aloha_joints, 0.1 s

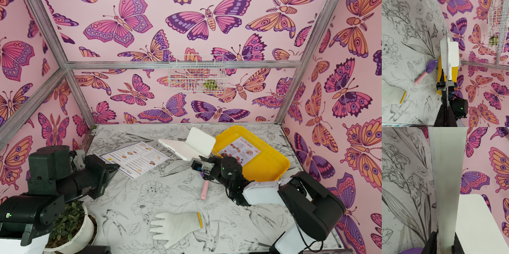R joints 35 92 33 46 -1 -50, 363 -49 158, 79 57 -24, 53 -42 74, 12. L joints -5 44 73 -64 22 -70, 199 223 357, 72 -45 -53, 41 -35 84, 0. Camera -130 25 852, 70 -4 -71, -4 -100 2
[-0.084, 0.770, 1.271, -1.112, 0.392, -1.217, 0.00, 0.610, 1.606, 0.572, 0.801, -0.018, -0.872, 0.13]

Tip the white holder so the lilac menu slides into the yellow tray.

[-0.089, 0.760, 1.255, -1.080, 0.386, -1.225, 0.00, 0.616, 1.617, 0.605, 0.869, -0.007, -0.894, 0.00]
